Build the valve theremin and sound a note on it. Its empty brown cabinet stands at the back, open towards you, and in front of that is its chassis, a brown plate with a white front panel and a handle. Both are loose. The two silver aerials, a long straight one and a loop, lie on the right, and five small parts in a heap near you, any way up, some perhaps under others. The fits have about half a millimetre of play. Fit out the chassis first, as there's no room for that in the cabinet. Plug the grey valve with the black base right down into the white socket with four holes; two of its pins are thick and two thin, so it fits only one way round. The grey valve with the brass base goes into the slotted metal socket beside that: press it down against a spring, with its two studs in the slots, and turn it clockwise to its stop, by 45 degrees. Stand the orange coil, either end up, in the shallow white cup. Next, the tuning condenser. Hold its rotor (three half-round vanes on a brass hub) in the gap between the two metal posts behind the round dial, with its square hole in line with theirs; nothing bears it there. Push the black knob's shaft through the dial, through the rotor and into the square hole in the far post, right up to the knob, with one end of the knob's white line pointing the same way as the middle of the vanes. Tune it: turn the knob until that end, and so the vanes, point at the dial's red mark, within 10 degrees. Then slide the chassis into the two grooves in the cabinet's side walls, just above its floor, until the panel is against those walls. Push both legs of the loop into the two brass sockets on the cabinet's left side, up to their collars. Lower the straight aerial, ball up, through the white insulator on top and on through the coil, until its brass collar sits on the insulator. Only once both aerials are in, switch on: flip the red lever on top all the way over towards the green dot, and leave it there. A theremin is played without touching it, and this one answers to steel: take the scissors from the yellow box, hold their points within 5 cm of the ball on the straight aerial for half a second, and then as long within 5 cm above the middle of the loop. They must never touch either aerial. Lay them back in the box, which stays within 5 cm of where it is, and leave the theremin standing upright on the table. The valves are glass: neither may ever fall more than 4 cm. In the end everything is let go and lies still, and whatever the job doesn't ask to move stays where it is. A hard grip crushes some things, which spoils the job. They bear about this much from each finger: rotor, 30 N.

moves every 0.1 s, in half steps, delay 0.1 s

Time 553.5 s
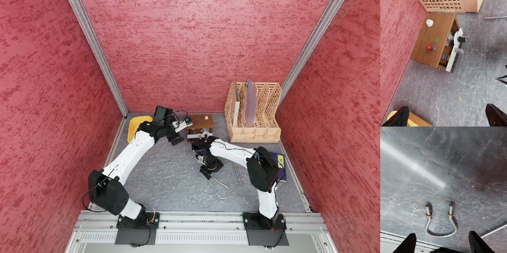C551 R533707335520597486575494566063 L485660376540573555541539418092

hold
hold
hold
R489512508505500505500
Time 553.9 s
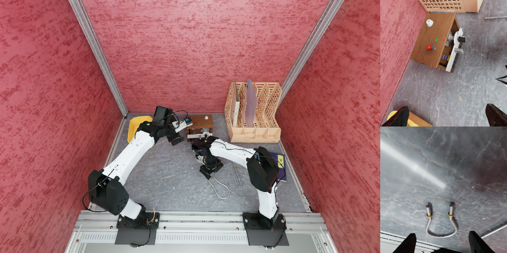C551 R533707335520597487575494566063 L485660376540573555541539418092

R481524516510502510500
R489542506508502507500
R499552494
R506554489500500500500
